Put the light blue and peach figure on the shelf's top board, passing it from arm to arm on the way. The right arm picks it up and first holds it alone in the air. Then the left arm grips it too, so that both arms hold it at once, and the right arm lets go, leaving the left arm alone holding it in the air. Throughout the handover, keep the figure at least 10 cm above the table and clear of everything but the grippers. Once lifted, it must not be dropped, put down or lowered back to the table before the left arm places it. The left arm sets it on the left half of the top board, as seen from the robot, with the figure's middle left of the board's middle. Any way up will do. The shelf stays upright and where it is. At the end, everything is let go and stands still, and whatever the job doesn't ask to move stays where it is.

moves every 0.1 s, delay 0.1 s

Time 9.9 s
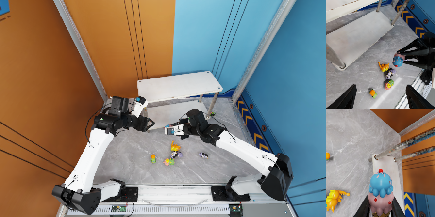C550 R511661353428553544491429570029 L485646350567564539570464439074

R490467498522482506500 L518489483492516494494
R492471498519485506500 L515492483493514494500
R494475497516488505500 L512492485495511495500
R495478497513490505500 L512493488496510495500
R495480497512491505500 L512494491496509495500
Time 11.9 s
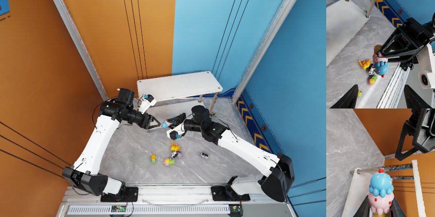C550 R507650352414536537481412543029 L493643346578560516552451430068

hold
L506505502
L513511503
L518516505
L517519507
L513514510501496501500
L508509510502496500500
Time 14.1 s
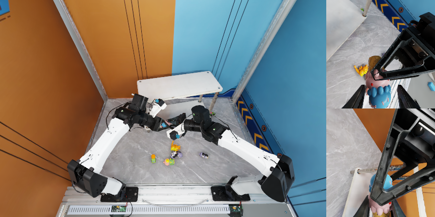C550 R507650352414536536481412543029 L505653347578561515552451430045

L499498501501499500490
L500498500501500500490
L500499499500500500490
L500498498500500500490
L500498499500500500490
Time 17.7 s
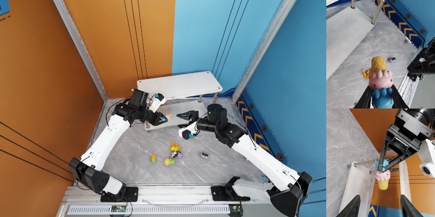C550 R522639348415532541485410540059 L504645356574561529560460431029

R513511487495497497500 L495468523506489504500
R514508487496497498500 L494465526506489504500
R512506488497497498500 L492466529507489504500
R510505488497496498500 L489470531506488505500
R508506489497496498500 L488475533506488505500
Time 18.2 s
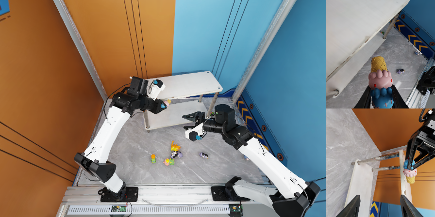C550 R527639345415533540484410541059 L503631367567561543569471434029

R504507492497497498500 L485483538506487505500
R501505493498497499500 L484490541506487505500
R500504494498497500500 L484493543506488505500
R499504494498498500500 L487496544507488505500
R499504495 L488499541508488505500
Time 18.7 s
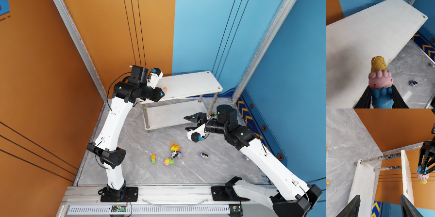C550 R528640344415535539483411543059 L499627384556560557579480443029

R499504495 L490501535508489505500
R499505496 L492496526508492503500
R499505497 L494492525510492502500
R499505498 L495491523511491501500
R499503499 L495492523512491501500
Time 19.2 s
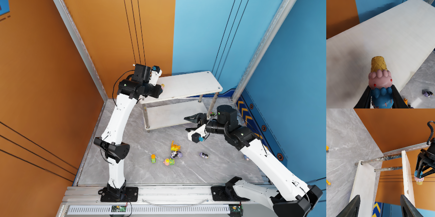C550 R529640343414535538483412544059 L496631393546561564586488450029

L496493519511492501500
L497481513512494499500
L497477508512494499500
L497479506512494499500
L498482505512494499500
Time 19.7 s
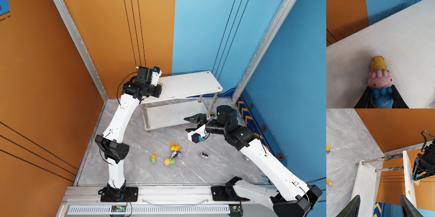C550 R529641343414536538483412544059 L494636400539560570590494456029

L499482503511494499500
L499482503509495499500
L499482502507496498500
L499482500506498498500
L501482500506498497500
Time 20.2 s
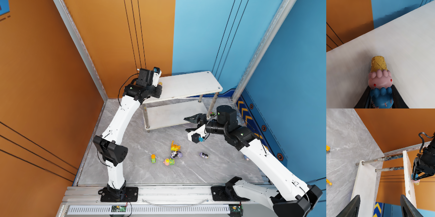C550 R529641343414536538483412544059 L494636401535557574591498459029

L501483499506499497500
L501482499506499497500
L501483498505499497500
L501483497504499497500
L500487498503499498500
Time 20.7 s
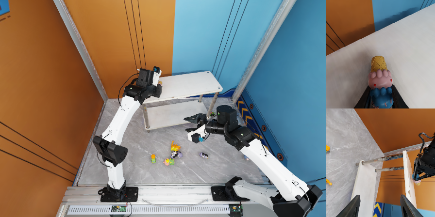C550 R529641343414536538483412544059 L494633401535554576592498460029

L500492499
L500495500
L500497500
hold
hold
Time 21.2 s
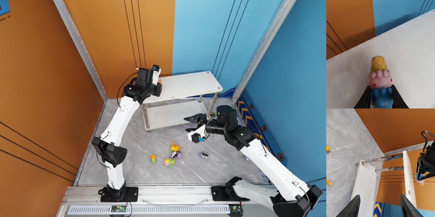C550 R529641343414536538483412544059 L494631401535552578592498460029

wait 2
L500502500
L500503500
L500503500
L500503500
L500503500
L500507500
L500511500
L500515500
L500515500
L500508501
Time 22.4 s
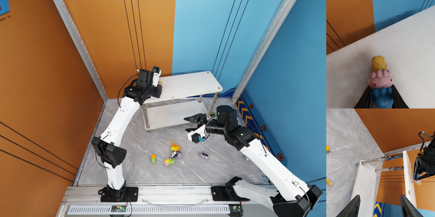C550 R529641343414536538483412544059 L494636400534555576592498460029

L500503501503501499500
L501503501502501499532
L501503501501501499532
L500502501501500500519
L500502500
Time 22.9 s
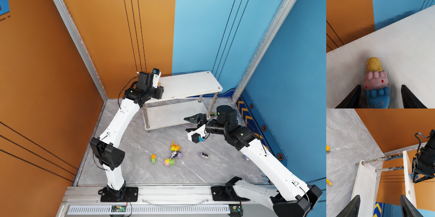C550 R529641343414536538483412544059 L494636401535552578592498460060

L499503500
L500504499
L498498495
L496492490
L492482482
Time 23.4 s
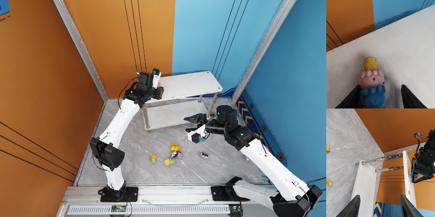C550 R529641343414535538483412544059 L494636400535552578592498460060

L488476474
L486471469
L485466466
L487470469
L488478473497501501500
